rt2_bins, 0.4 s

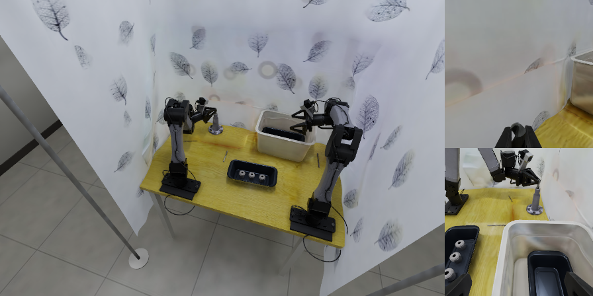R 366 -151 264, 0 94 -34, 100 1 2, 92. L 449 302 167, 76 -65 2, -65 -76 -1, 15. Camera -570 -74 998, 65 21 -73, 31 -95 0

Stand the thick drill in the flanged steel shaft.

0 128 128 128 128 128 128 0 128 128 121 128 131 129 255
